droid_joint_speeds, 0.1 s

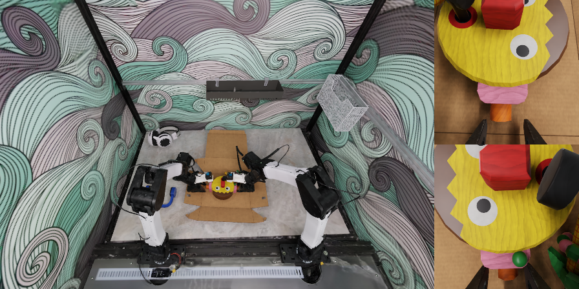R joints 31 108 66 -33 -22 -51, 299 -50 34, 2 44 -90, 100 -8 -1, 36. L joints -11 107 60 -36 37 76, 304 137 25, -4 -61 -79, -100 1 4, 36. Camera -128 62 890, 65 0 -76, -1 -100 -1

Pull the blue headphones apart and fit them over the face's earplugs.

[-0.15, -0.28, 0.27, -0.59, -0.04, -0.16, 0.59, 0.20, -0.24, 0.28, -0.65, 0.01, 0.15, 0.59]
